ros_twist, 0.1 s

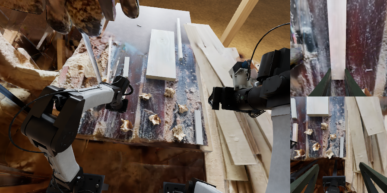R 276 -275 309, 47 1 -88, 1 -100 -1, 92. L 359 125 16, 24 0 -97, -4 -100 -1, 28. Camera -2 -1 700, 56 -1 -83, 9 -99 7

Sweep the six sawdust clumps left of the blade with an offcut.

right_twist: {linear: {x: -0.020, y: -0.134, z: -0.020}, angular: {x: 0.01, y: 0.06, z: -0.50}}
right_gripper: {position: 0.092}
left_twist: {linear: {x: -0.034, y: -0.139, z: 0.154}, angular: {x: -0.11, y: -0.16, z: 0.18}}
left_gripper: {position: 0.000}
